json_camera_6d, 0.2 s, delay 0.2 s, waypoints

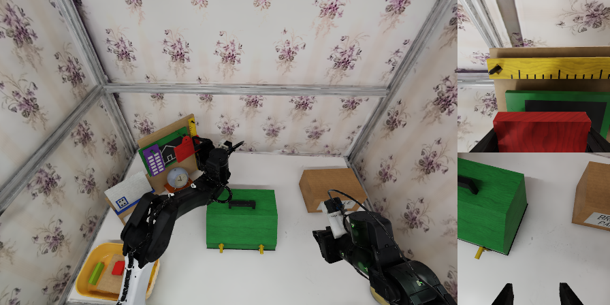R 266 226 622, -19 0 98, 96 -20 18, 38. L -127 -27 855, -57 -59 57, 1 69 72, 72. Camera 851, -1 -70 -72
{"right": {"position": [0.266, 0.226, 0.622], "rotation": [-0.198, -0.980, -0.038, 0.962, -0.201, 0.183], "gripper": 0.038}, "left": {"position": [-0.127, -0.027, 0.855], "rotation": [0.819, -0.421, 0.391, 0.008, 0.689, 0.725], "gripper": 0.072}}

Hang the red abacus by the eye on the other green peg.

{"right": {"position": [0.266, 0.226, 0.622], "rotation": [-0.198, -0.980, -0.030, 0.961, -0.200, 0.189], "gripper": 0.038}, "left": {"position": [-0.130, -0.031, 0.867], "rotation": [0.837, -0.394, 0.380, 0.004, 0.698, 0.716], "gripper": 0.031}}
